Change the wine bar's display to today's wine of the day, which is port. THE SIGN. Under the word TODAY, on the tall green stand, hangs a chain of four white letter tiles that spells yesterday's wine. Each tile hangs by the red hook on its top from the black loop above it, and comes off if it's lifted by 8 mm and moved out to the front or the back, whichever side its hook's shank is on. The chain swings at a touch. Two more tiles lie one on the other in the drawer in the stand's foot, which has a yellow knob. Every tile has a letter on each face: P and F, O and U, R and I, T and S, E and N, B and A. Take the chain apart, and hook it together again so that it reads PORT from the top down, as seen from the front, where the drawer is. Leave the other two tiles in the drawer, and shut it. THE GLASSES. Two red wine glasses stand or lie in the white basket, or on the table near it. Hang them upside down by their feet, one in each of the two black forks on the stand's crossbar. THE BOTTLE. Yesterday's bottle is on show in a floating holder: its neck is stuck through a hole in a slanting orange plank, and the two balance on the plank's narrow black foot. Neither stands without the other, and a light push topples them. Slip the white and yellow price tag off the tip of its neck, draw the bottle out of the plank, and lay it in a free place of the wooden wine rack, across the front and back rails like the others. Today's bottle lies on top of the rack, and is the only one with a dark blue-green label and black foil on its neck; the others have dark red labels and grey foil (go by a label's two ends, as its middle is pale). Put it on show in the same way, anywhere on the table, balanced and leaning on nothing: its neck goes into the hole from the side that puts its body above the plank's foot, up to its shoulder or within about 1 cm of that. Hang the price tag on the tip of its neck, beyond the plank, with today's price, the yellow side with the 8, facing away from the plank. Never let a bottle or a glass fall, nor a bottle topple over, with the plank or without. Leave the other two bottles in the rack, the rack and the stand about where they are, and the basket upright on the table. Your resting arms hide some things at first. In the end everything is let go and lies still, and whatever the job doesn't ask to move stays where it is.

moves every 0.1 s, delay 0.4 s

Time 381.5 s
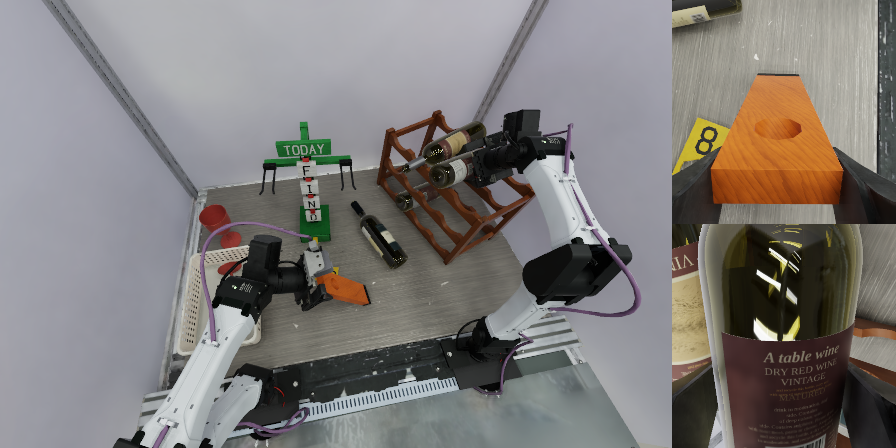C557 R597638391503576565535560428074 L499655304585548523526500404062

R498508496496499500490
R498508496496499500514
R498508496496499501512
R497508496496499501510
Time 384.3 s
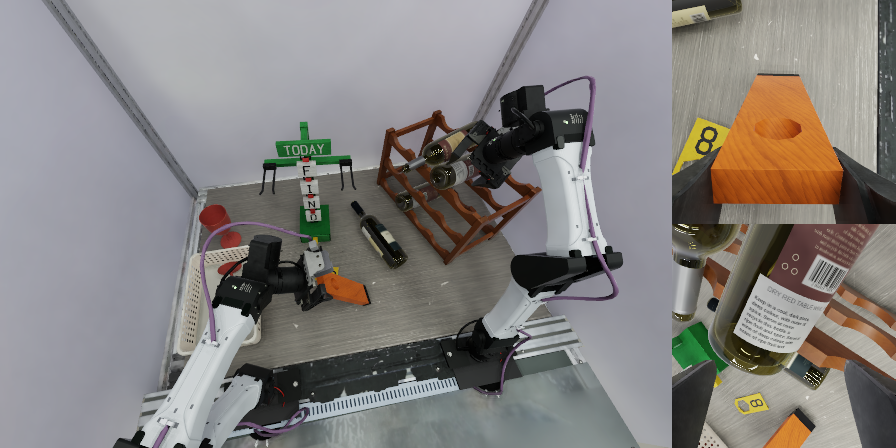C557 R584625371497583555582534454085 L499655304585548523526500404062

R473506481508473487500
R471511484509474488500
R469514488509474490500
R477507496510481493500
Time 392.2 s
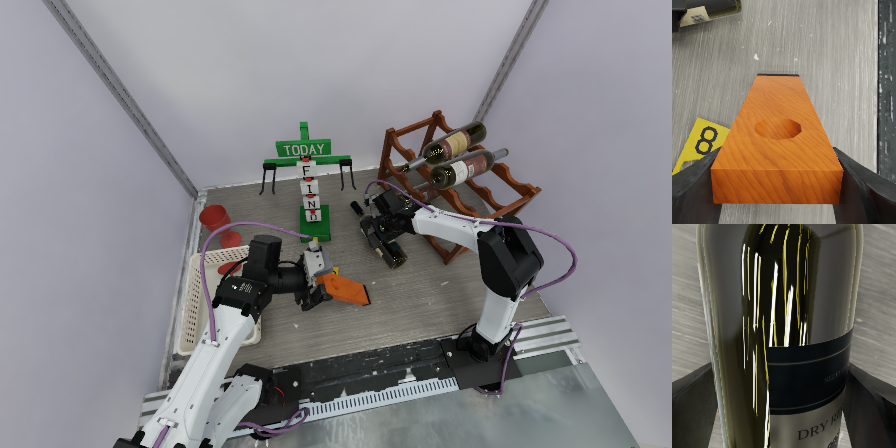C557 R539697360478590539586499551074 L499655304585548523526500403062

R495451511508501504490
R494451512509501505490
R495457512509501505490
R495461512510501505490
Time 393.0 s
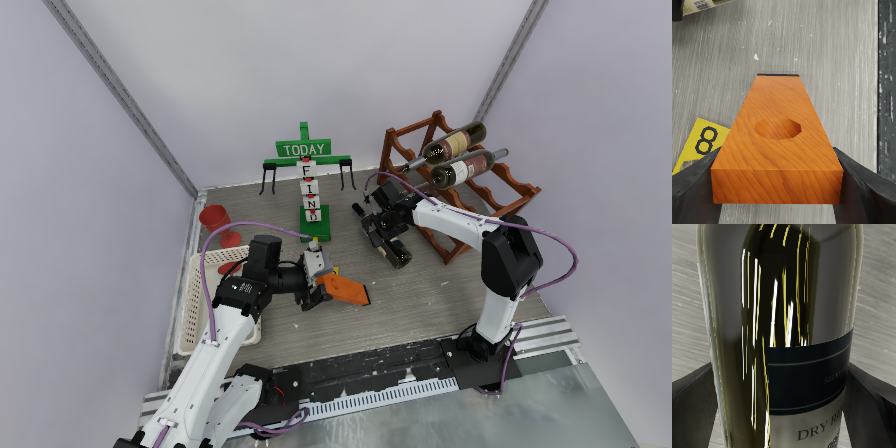C557 R541691357482594531585499552074 L499655304585548523526500403062

R493465514511501506490
R494469512510500506490
R496478509507500504490
R498491505504500502490
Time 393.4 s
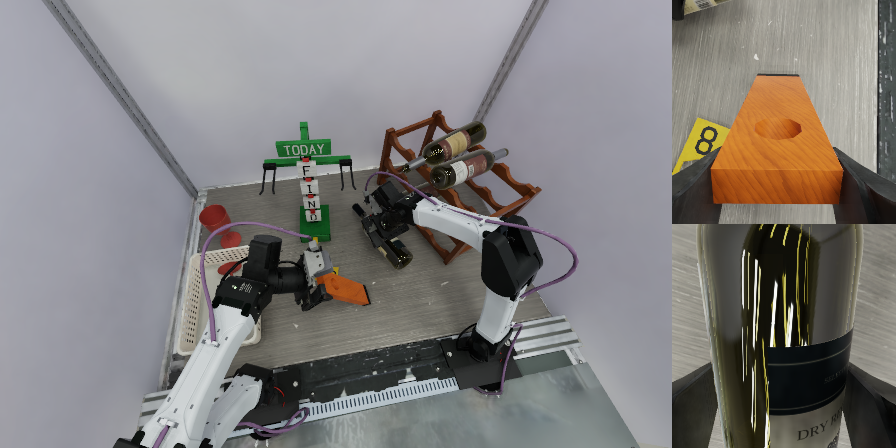C557 R541690357482593531585499552074 L499655304585548523526500403062

R499502504
R501507502
R501508501
R501508501
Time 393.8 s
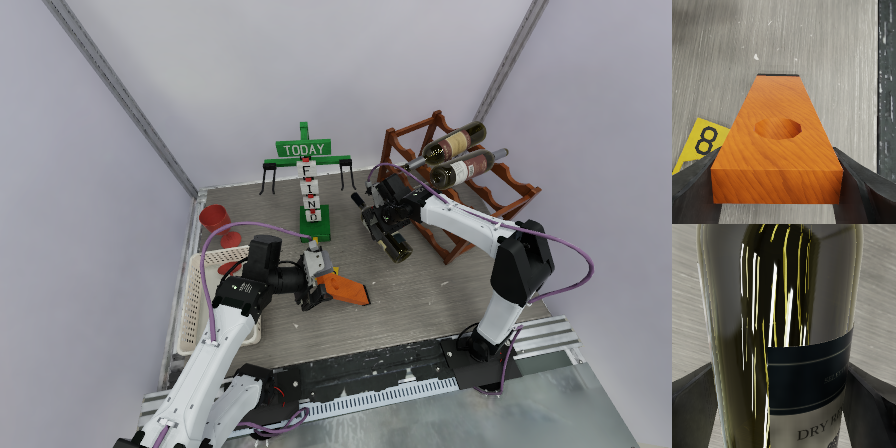C557 R539681360476589539585500552074 L499655304585548523526500403062

R501508501
R501508500
R502508499
R502508498
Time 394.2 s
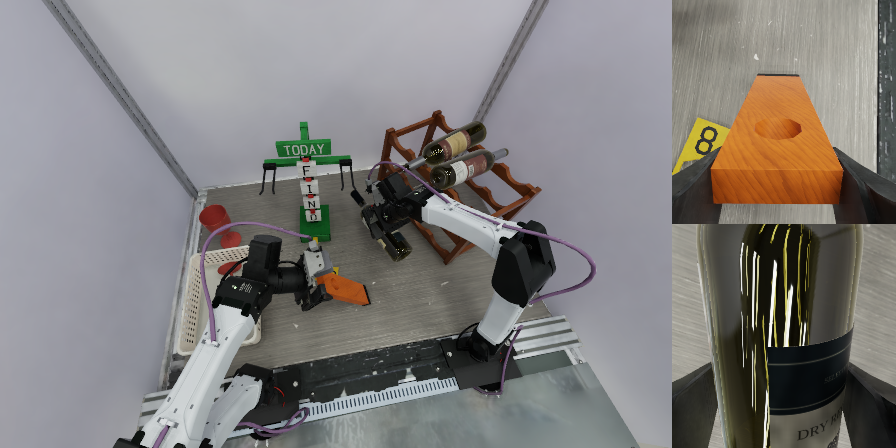C557 R539680360476589539585500552074 L499655304585548523526500403062

R502508498
R502507498
R502506498
R502503498
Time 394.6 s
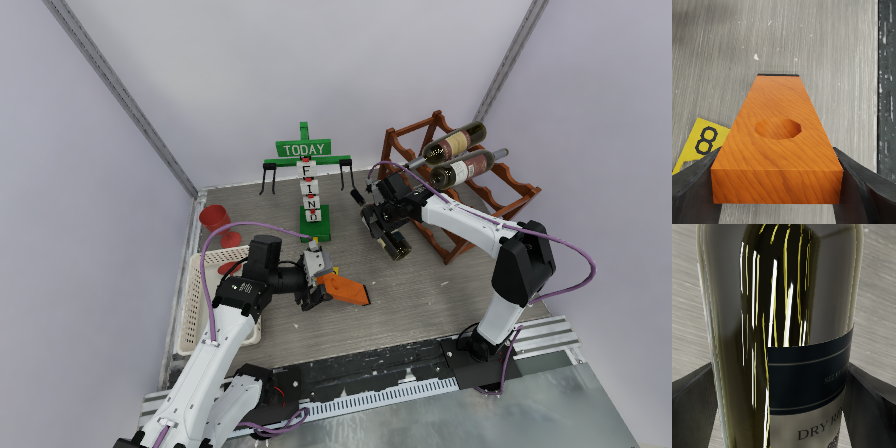C557 R538680361476588540586500552074 L499655304585548523526500403062

R502502498
R501501499
hold
hold
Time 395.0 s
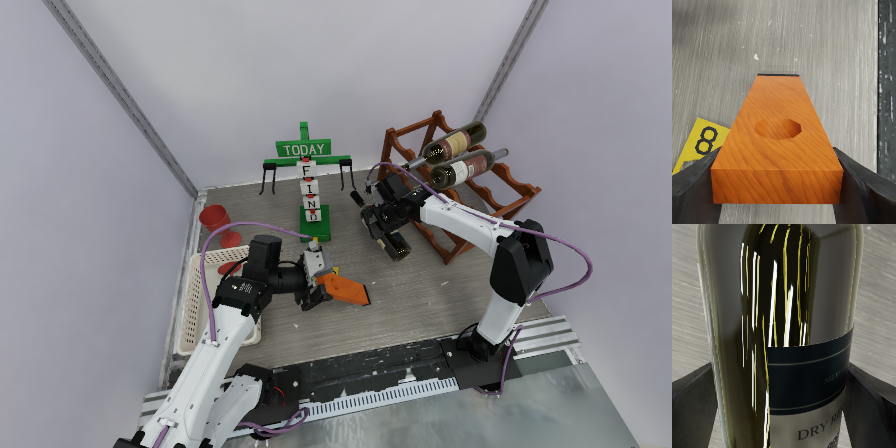C557 R539682360477589539586500552074 L499655304585548523526500403062

hold
R509494491499499498490 L504499506500503500490
R517488482498497497490 L508497512500507500490
R524480473497494496490 L512497519500510500490
R530469466497491496490 L515494523501513499490
R530459463498489497490 L517491522502515498490
R525454462499486499490 L518492518502515497490
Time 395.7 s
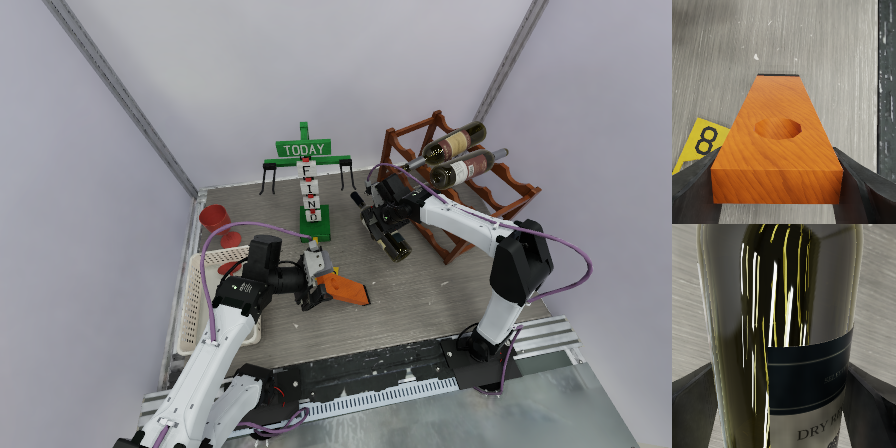C557 R539683359478590538585499553074 L499656305585549522526499403062

R522457460498483498490 L518494516502515497490
R518466462497483498490 L515496511501513497490
R516468460496479497490 L513496508501512497490
R516466460497476497490 L512496506500510497490
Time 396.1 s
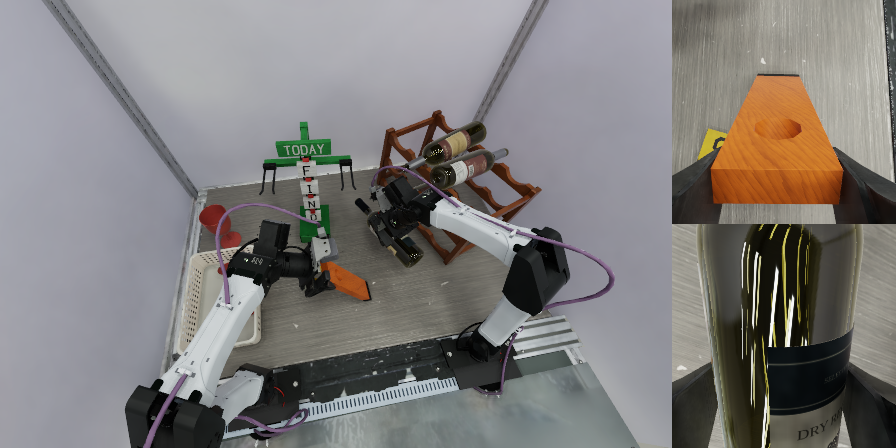C557 R547675352479591536580495560074 L502656313585550513516499401062

R512471467497480498490 L510495502500508497490
R512466468499477500490 L508495499499506497490
R512463468500475501490 L506495496499504497490
R515460467501471502490 L505495496499504497490
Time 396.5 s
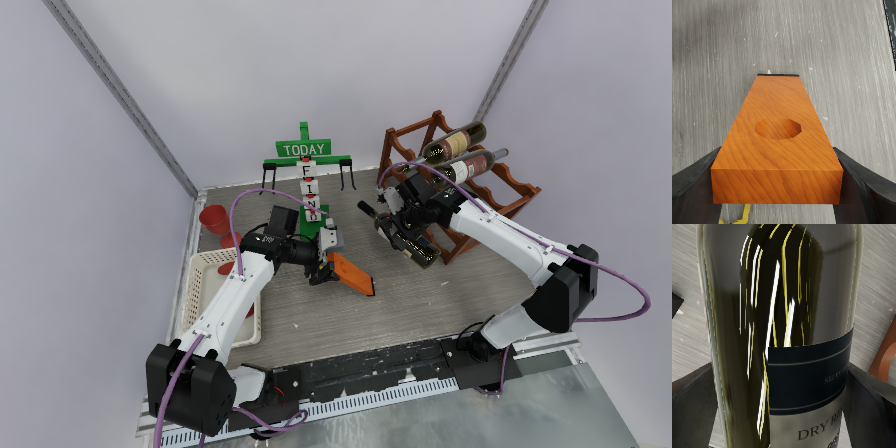C557 R552667344477592531569493572074 L505657318586550506507500400062

R519457465501469503490 L505495496498503497490
R522459464501468503490 L505495497498503497490
R524464462501467502490 L504495497498503497490
R525471461500468501490 L503496499499502498490
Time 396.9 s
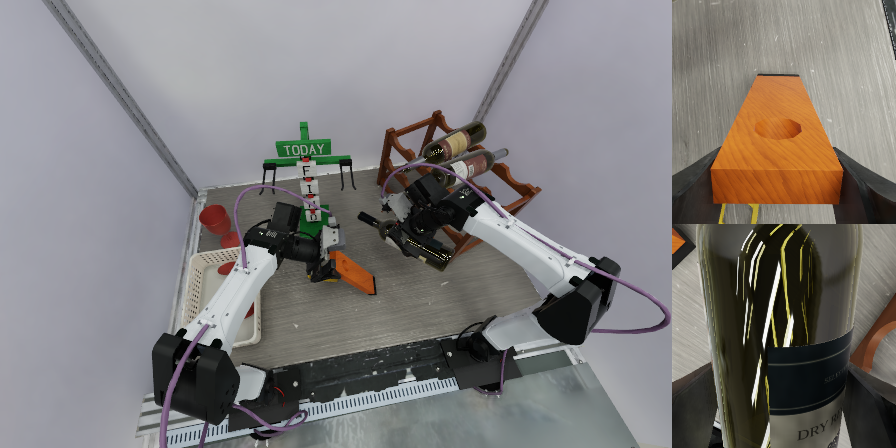C557 R556661337474593525553492585074 L506657318587550504504501400062

R524476460500468501490 L502497499
R520482462499472502490
R517488465499474502490
R510501472498481502490 L506499500
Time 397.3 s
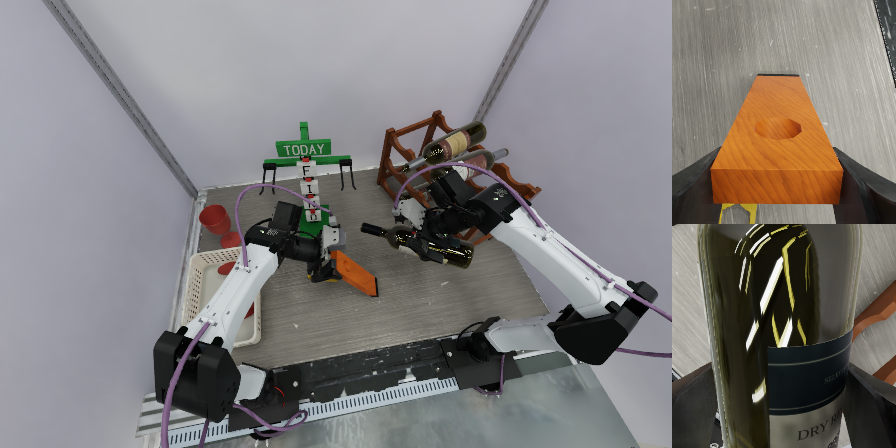C557 R563652329467592521527488596074 L507656318588548501502500400062

R505512477496486502490 L511499501
R501518481494491502490 L513499501
R498516487495495503490 L514498504
R495511492497497504490 L512499507501497501490
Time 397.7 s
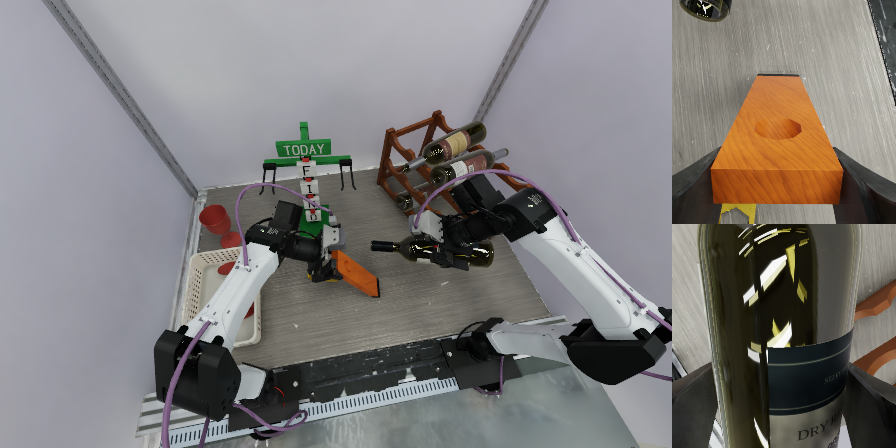C557 R569648323463591517505484599074 L508656317588547501501499400062

R494507494498498505490 L510500508501496501490
R495505493498498505490 L509501509502496501490
R495503493497498505490 L505502510502495502490
R495501492497498505490 L505503510502495502490
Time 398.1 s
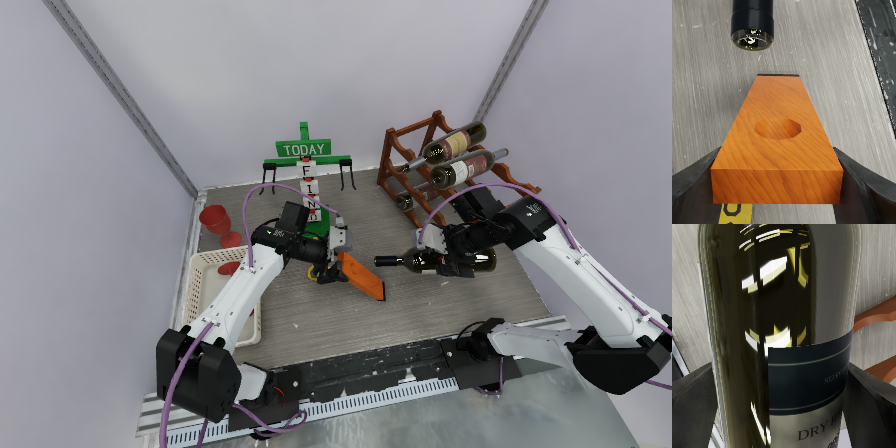C557 R571654320465593512498487599074 L512655316589546497498498400062

R495499491497499505490 L505504510502495503490
R496499491497499504490 L506504510502495503490
R496499490496499504490 L503505510502495504490
R496499490496499504490 L500506511502495504490
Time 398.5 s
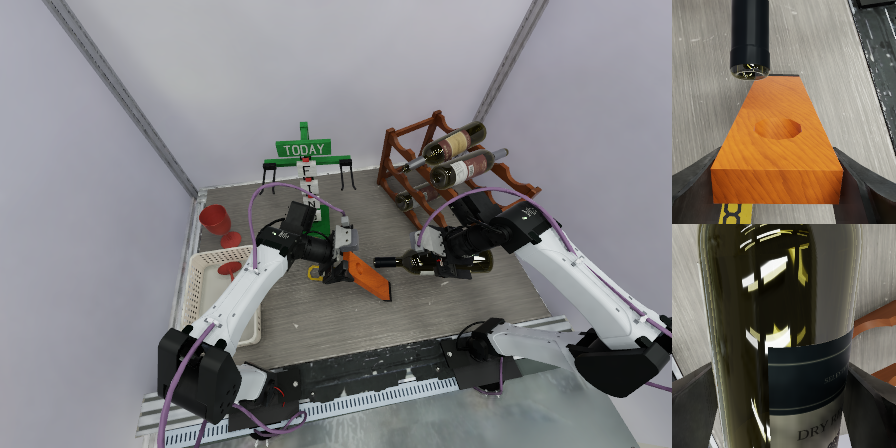C557 R571656321464593513498486599074 L516654315589545497497498400062

R497499491496499504490 L498506512502494504490
R498499492496499503490 L497506513503494504490
R500500494497500501490 L497505512503495504490
R501501495 L497505512503495503490
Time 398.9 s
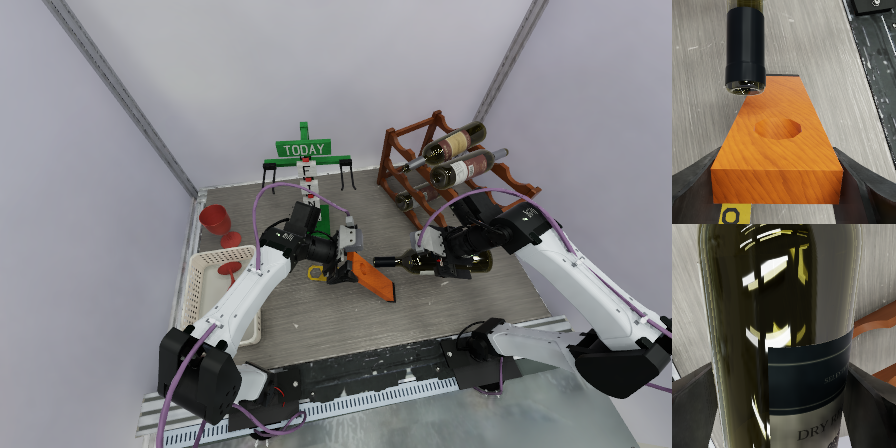C557 R570656320463592512498486599074 L518654315589544496497498400062

R501501497 L497504510503495503490
L498503508502496502490
L498503505
L499502501
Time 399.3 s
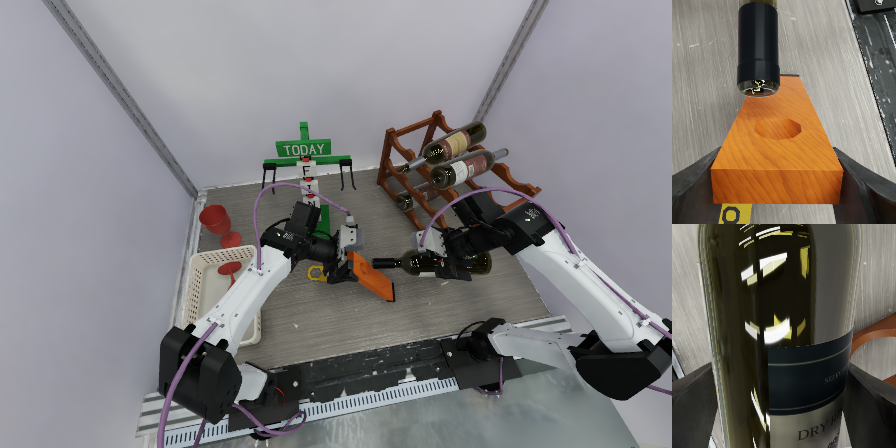C557 R570655319460591510498488599074 L517654316589546498498498400062

L499502499
L499502498
L499502497
L499502497
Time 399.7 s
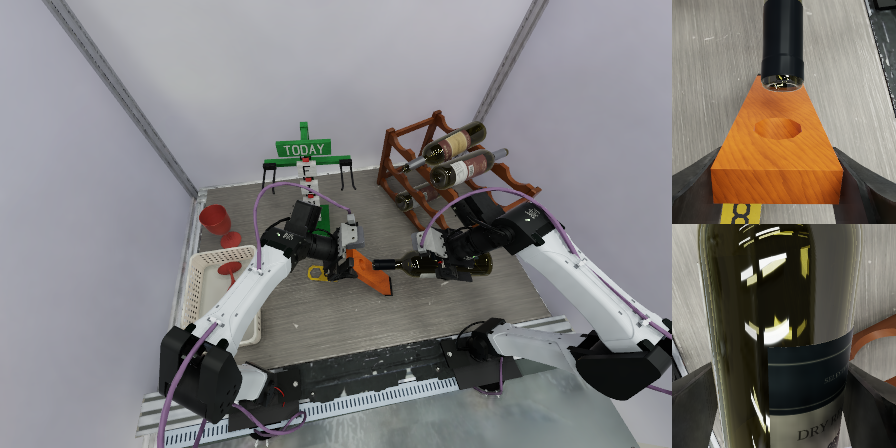C557 R570656318461591509498489599074 L517655318588547502502500400062

L500502497
L500502497
L500501497
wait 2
L500497499
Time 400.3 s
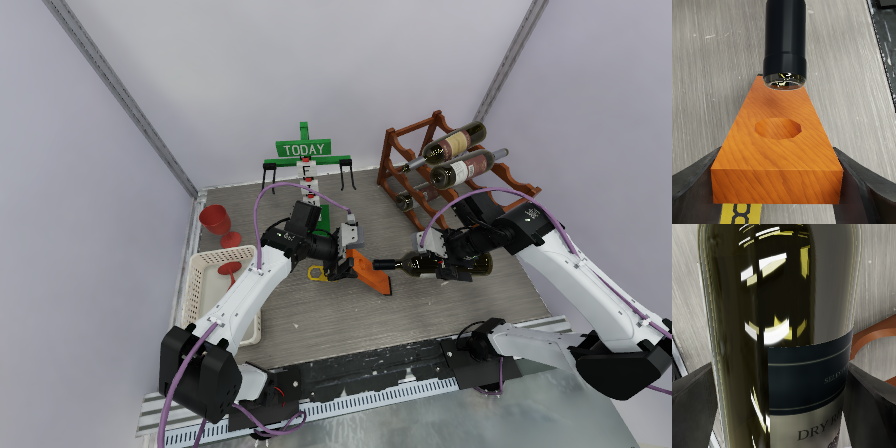C557 R570656318461591509498489599074 L517655318588548502502500400062

L500497499
L500497499
L501497499
L501497499
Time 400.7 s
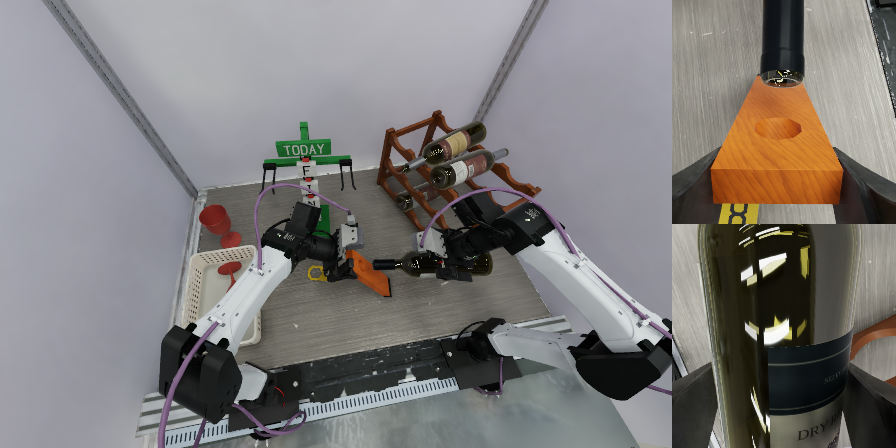C557 R570656318461591509498489599074 L517656318588548501502499400062

L501498499
L504497499
L509496499
L509496499
L511495500
L510496503
L510496504
L510496505
L510496506502498501490
L510496507502497502490
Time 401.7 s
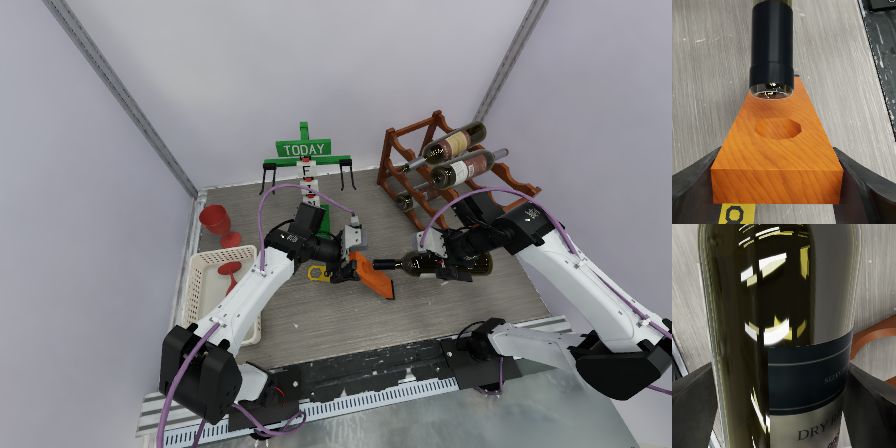C557 R570656318461591510498489599074 L520655316588547499500498400062

L507497508502497502490
L505497510502497501490
L503496511502497501490
L502496512503497501490
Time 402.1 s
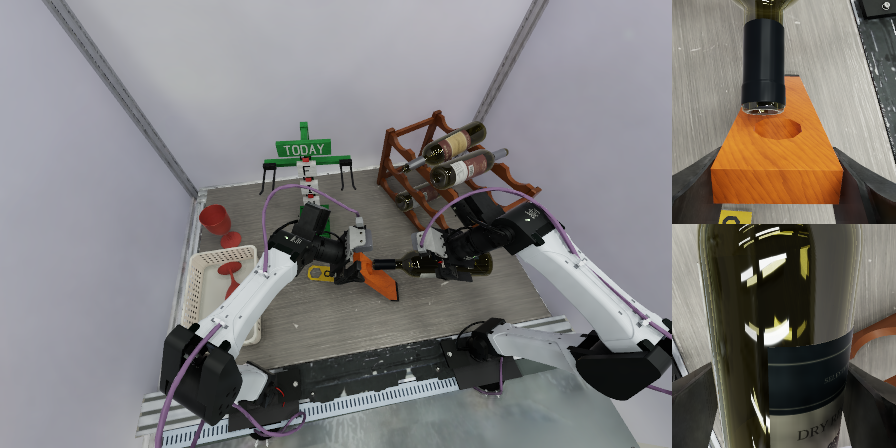C557 R570656318461591510498489599074 L522655315588547498499498400062

L502496511503497501490
L502496511503497501490
L502496510502497500490
L502498508
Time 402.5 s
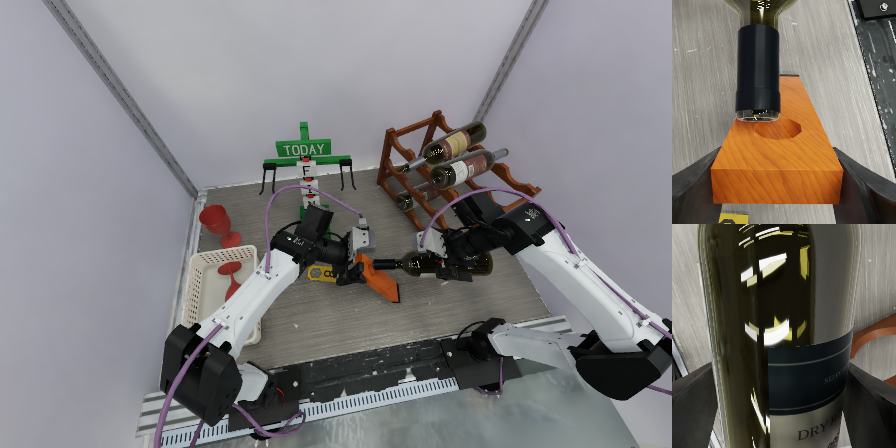C557 R570656318461592510498489599074 L523655315588547498499497400062

L502500505
L501502503
hold
hold
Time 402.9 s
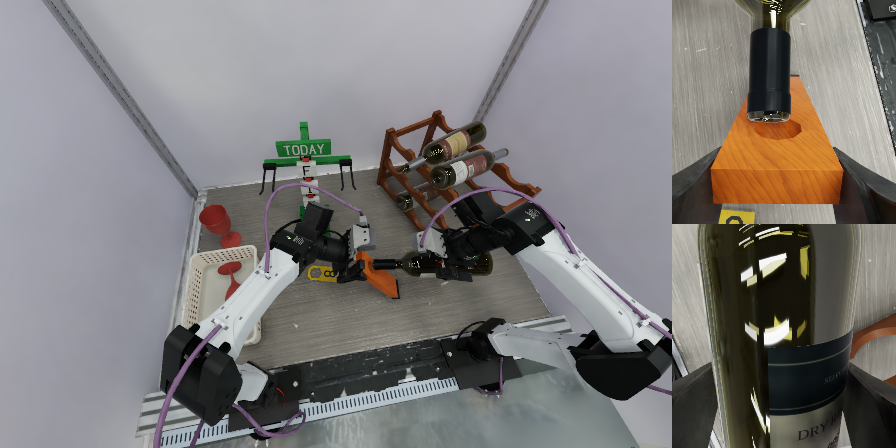C557 R570656318461592510498489599074 L523654317588548501502500400062

hold
hold
L500500499
L501499499
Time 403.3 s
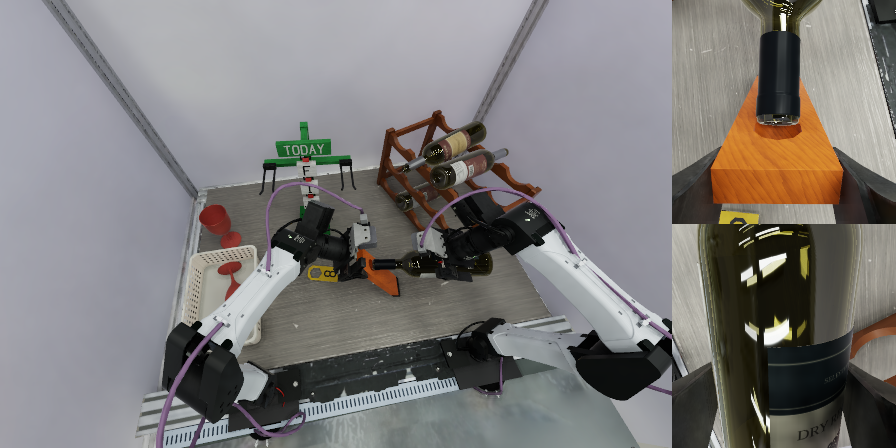C557 R570656318461592510498489599074 L523654318588548502502499400062

L501499499
L502499499
L502498499
L503498499
L503498500
L503498500
L503499500
L503499500
L503500500
L503500500
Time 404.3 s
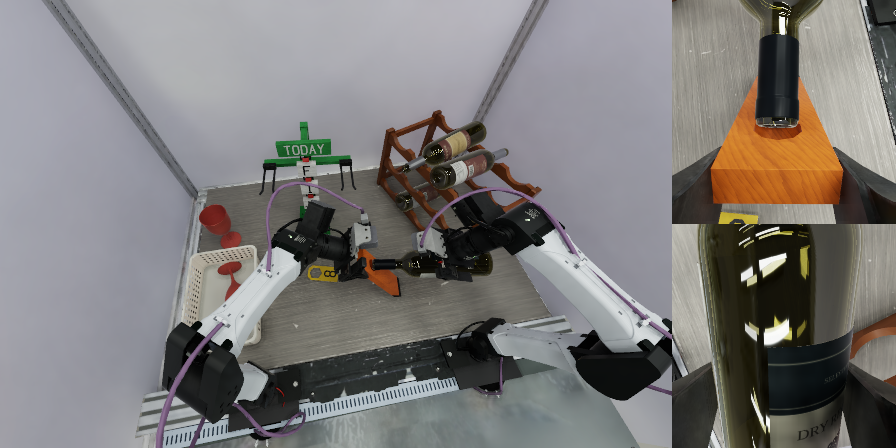C557 R570656318461592510498489599074 L524654318588548502502499400062

L503500500
L503500500
L503500500
L503499501
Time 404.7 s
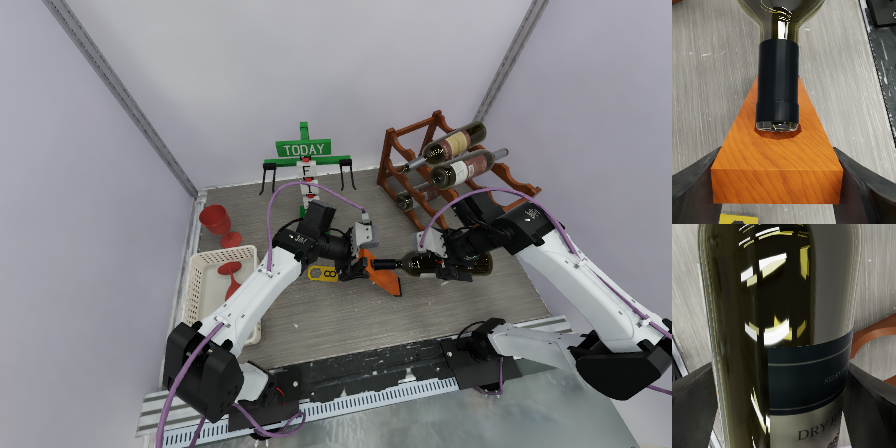C557 R570656318461592510498489599074 L524653318588548502502499400062

L503499501
L503499501
L502500500
L503500500
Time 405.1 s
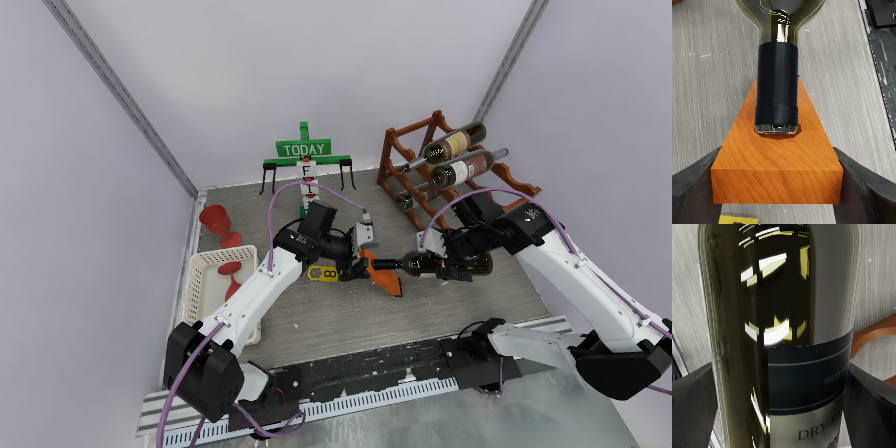C557 R570656318461592510498489599074 L525654318588548502502499400062

L503500500
L503500500
L503500500
L502499501
L502499501
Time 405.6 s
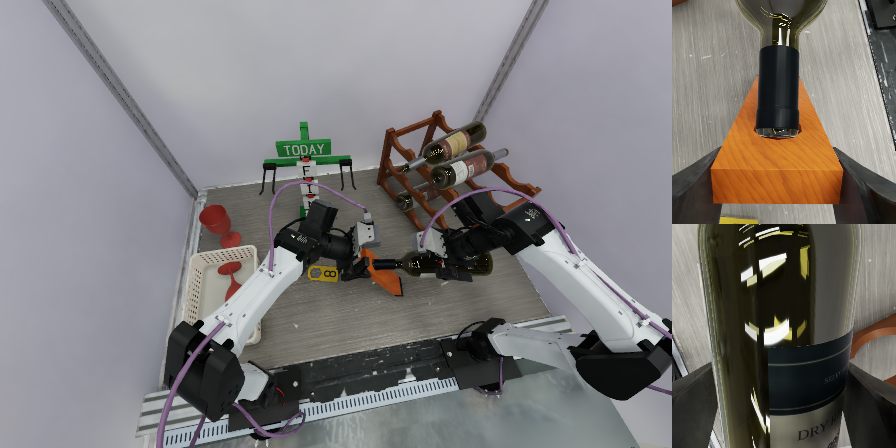C557 R570656318461592510498489599074 L526653318588548502502499400062

L502499501
L502500500
L502500500
hold
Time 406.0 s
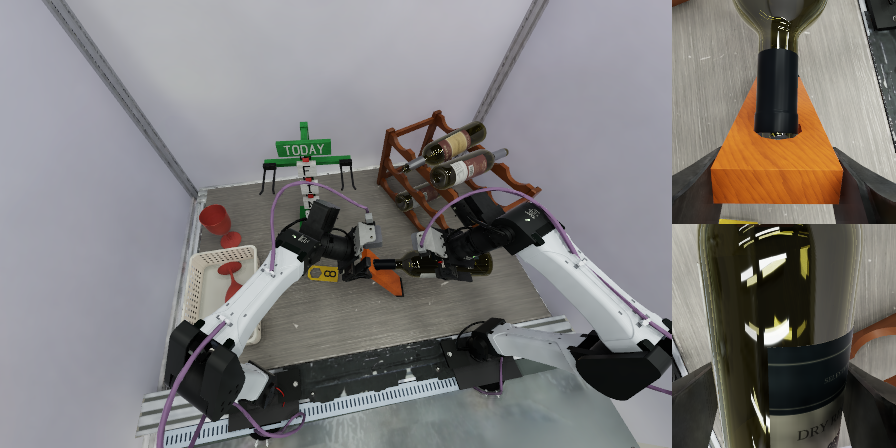C557 R570656318461591510498489599074 L526653318588548502502499400062

L502500500
hold
L502499500
L502499500
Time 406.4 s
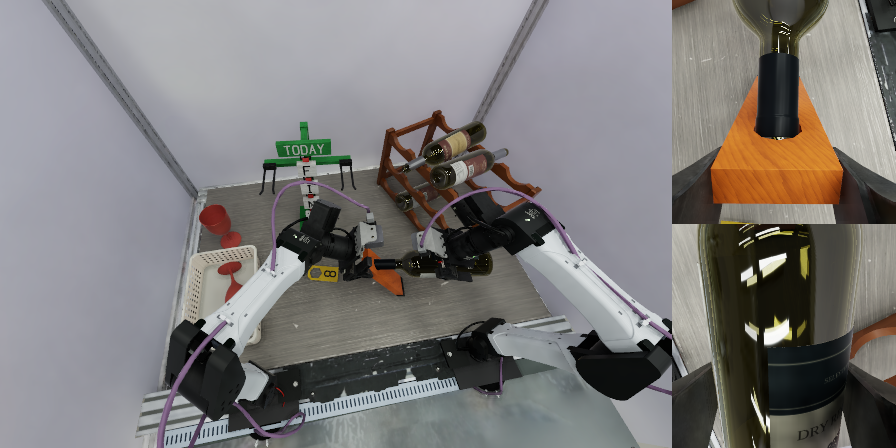C557 R570656318461591510498489599074 L527653318588548502502499400062

L502499500
hold
L502500500
hold
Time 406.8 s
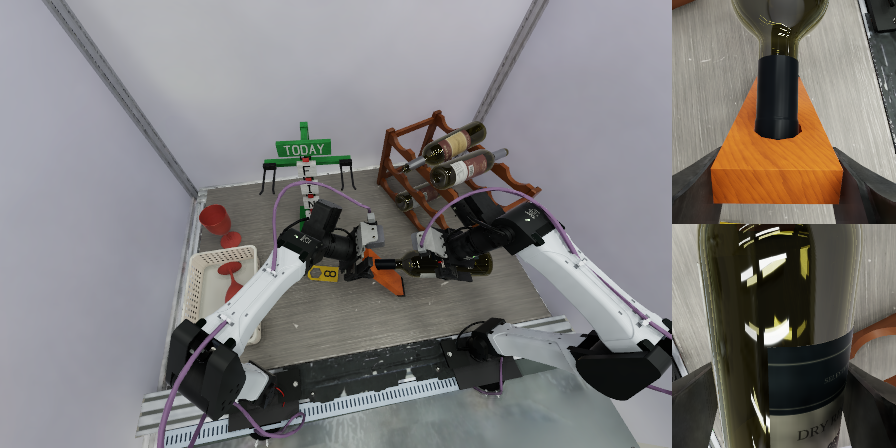C557 R570656318461591510498489599074 L527653318588548502502499400062

L502500500
L502499500
hold
hold
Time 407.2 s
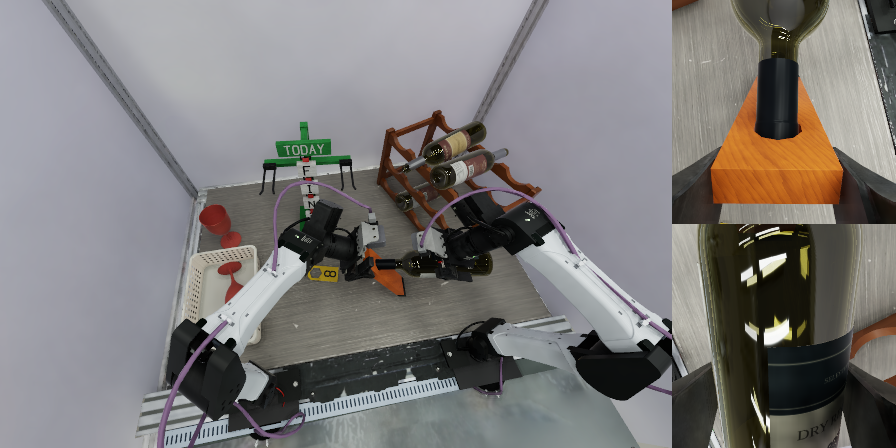C557 R570656318461591510498489599074 L528653318588548502502499400062

hold
hold
hold
L504499500
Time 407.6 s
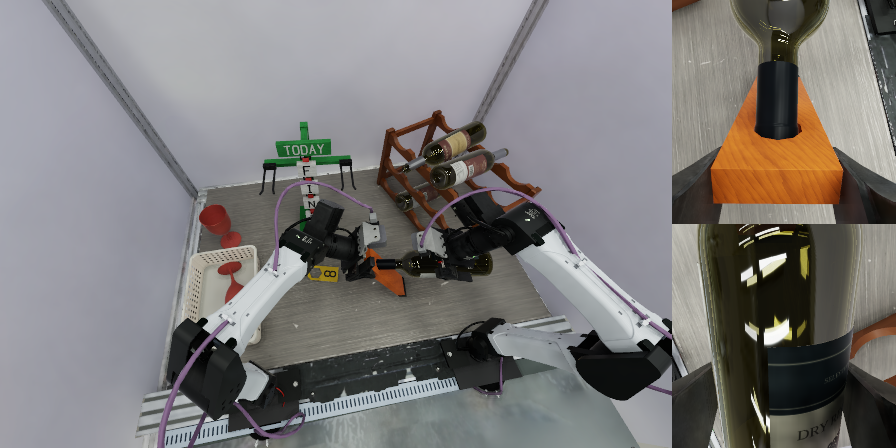C557 R570656318461591510498489599074 L528653318588548502502499400062

L508499500
L512499500
L513499500
L512498501
L512498501
L508499501
L507499501
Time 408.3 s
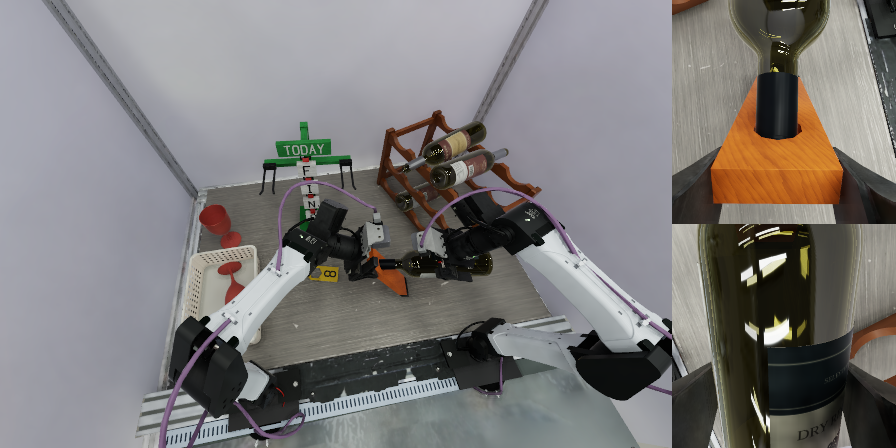C557 R570656318461591510498489599074 L531653318588548501502500400062

L507499501
L507498501
L509499501
L509498501
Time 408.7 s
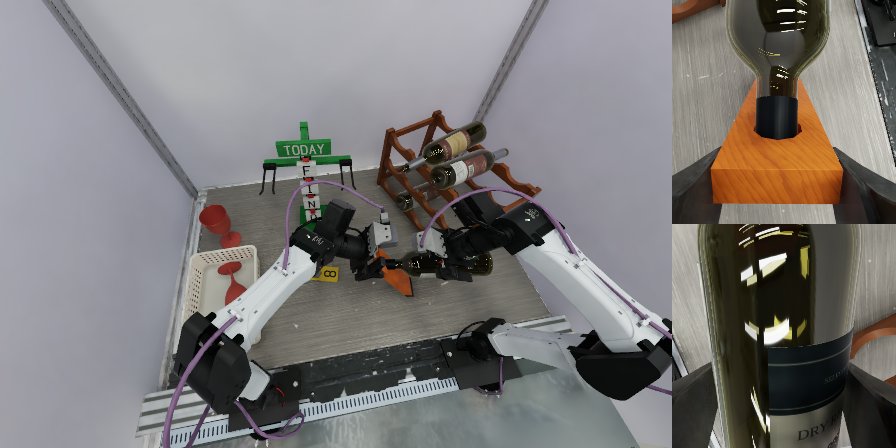C557 R570656318461591510498489599074 L534653318588548501502499400062

L507498502
L505499502
L502499501
hold
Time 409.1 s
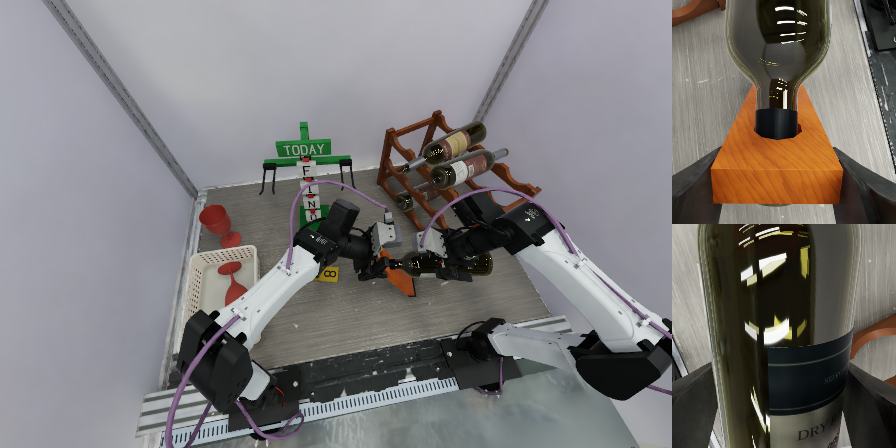C557 R570656318461591510498489599074 L536653318588548501502499400062

hold
hold
R500502500 L500500501
R500503500 L500502501
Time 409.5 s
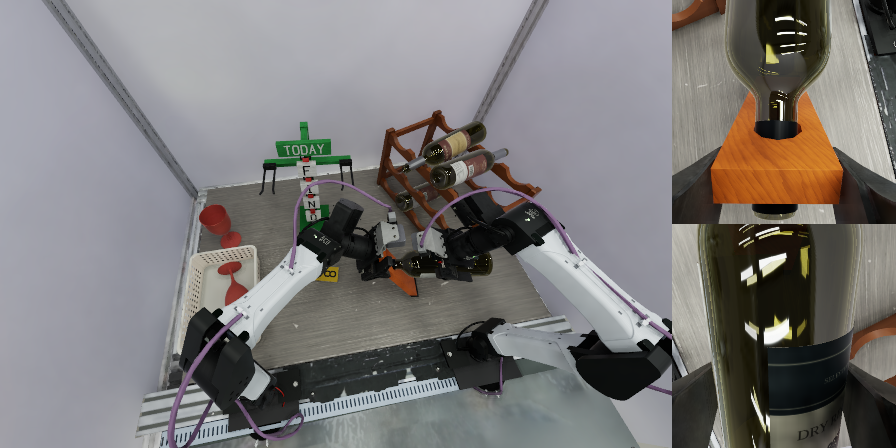C557 R570656318461591510498489599074 L538653318588548501502499400062

R500506500500500501490 L500504501501500499490
R500508499 L499507500
R500511498499500502490 L499509499
R500512496 L500511498
R500512495 L500510498
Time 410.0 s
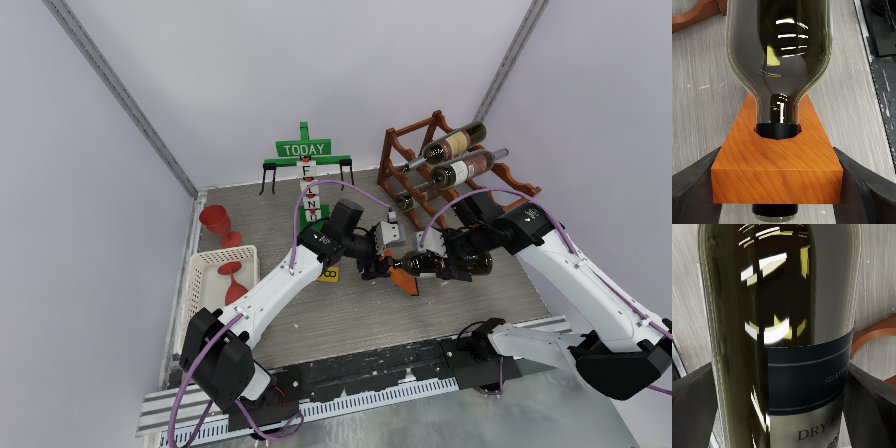C557 R570656319460591510498488599074 L538652318588548502502500400062

R500511496499499502490 L501510498
R500511496 L501510498501502498490
R499511495499499503490 L501509498
R499510495 L501508498
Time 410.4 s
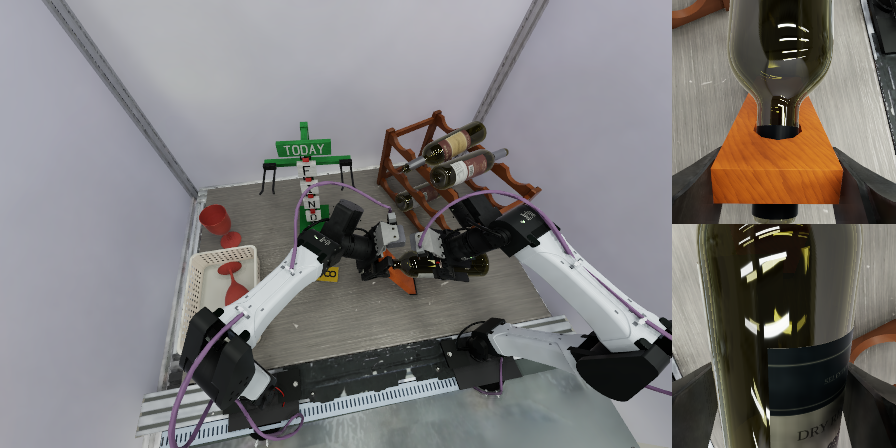C557 R569658319459591510498488599074 L538654319587549503503500400062

R499508495 L501507498501502498490
R500506496 L501505498502502498490
R500504495 L501504498502502498490
R500503495 L501503498502502498490
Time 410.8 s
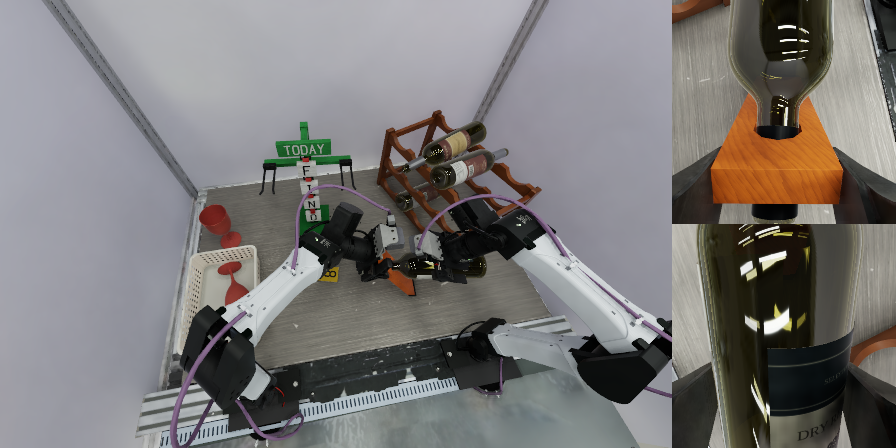C557 R569661319458590510498488599074 L537657319587549503503500400062

R500503495 L501502497501502498490
R500503494 L501503497501502498490
R501502494 L500502496
R500501494 L500501496
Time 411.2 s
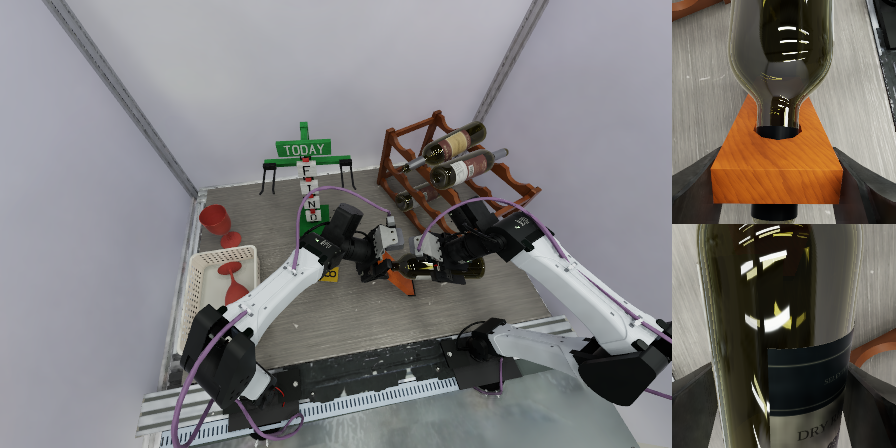C557 R569662319458590511499487599074 L537657319587549503504500400062

R500500495 L499500497
R499500496 L498500497
R499500496 L498500497
R500500496 L498500498
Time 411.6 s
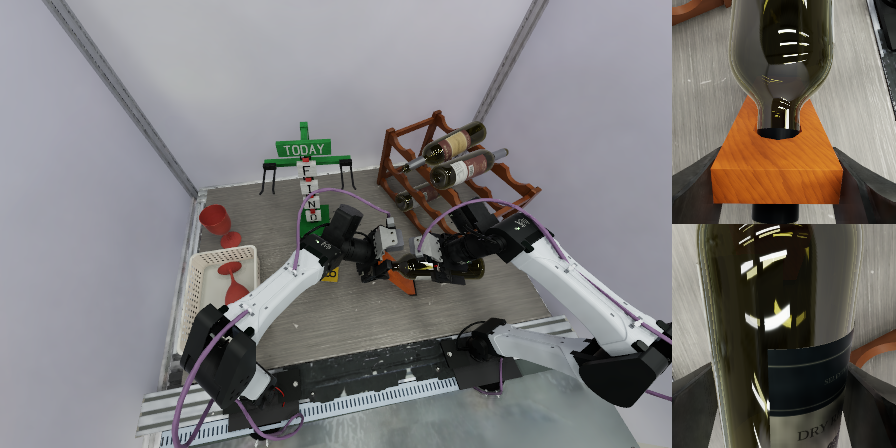C557 R569663319457590511499487599074 L538658319588547503503501400062

R499499497 L498499498
R499499498 L498499499
L498499499
L498499500
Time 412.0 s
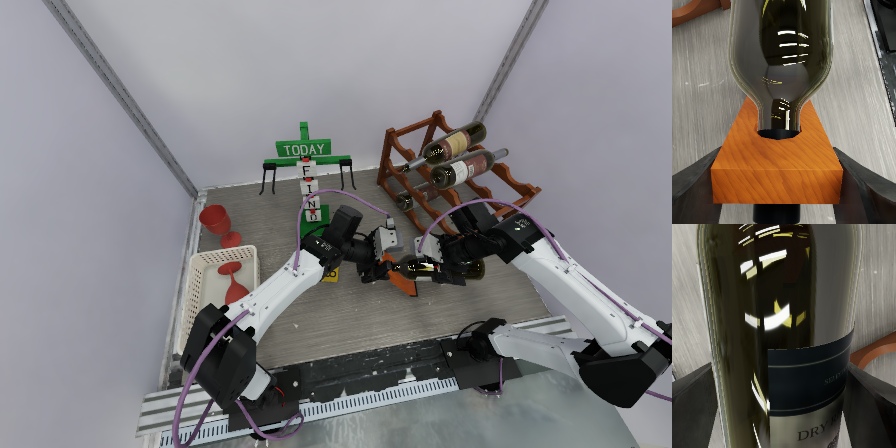C557 R569663318457590510499488599074 L538658318588547502502501400062

L498499500
L498499500
hold
hold
hold
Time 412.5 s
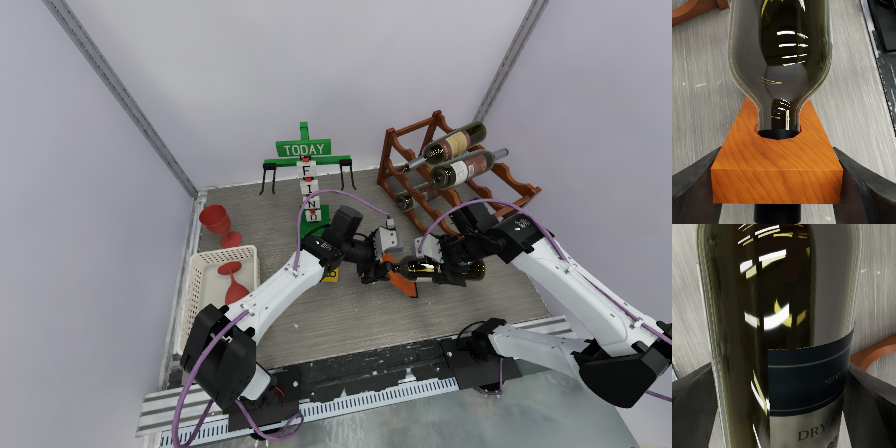C557 R569663318457590509498489599074 L538658318588547501501500400062

hold
R501499502501501500515
R501499502501501500515
R501499501501501500513
